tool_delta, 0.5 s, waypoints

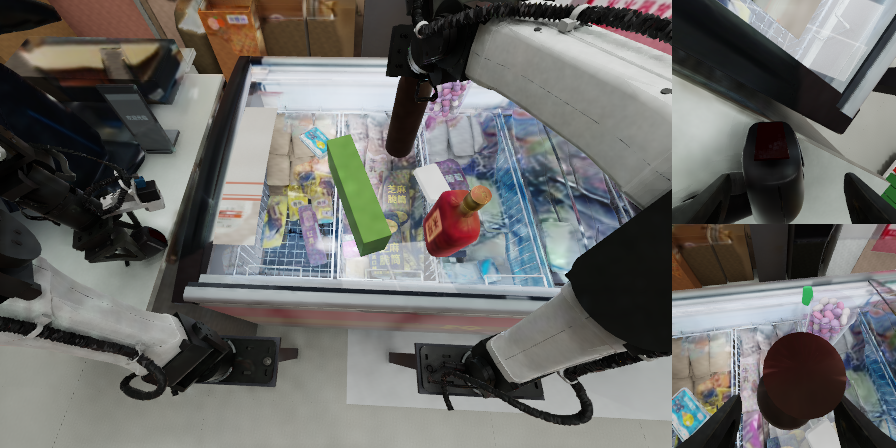R 146 307 466, 18 60 78, 98 -3 -20, 67. L -399 481 195, 24 97 -9, 49 -20 -85, 80. Camera 545, -2 90 43, 100 2 0

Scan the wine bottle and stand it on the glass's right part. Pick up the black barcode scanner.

R524501519502506502501 L504490523507499500499
